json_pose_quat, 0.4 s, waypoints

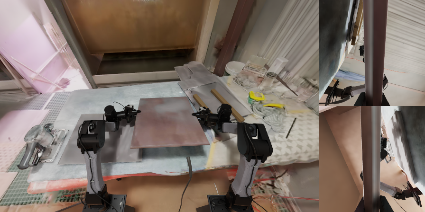R 442 -182 158, 17 99 0, -33 5 -94, 17. L 482 174 142, 17 -99 1, 32 6 94, 16. Camera -54 19 825, 66 2 -75, 1 -100 -2
{"right": {"position": [0.442, -0.182, 0.158], "rotation": [0.704, -0.685, 0.176, 0.061], "gripper": 0.017}, "left": {"position": [0.482, 0.174, 0.142], "rotation": [0.707, 0.683, 0.175, -0.060], "gripper": 0.016}}

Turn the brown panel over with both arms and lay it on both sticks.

{"right": {"position": [0.451, -0.181, 0.124], "rotation": [0.700, -0.684, 0.201, 0.042], "gripper": 0.000}, "left": {"position": [0.485, 0.166, 0.135], "rotation": [0.715, 0.668, 0.199, -0.062], "gripper": 0.000}}
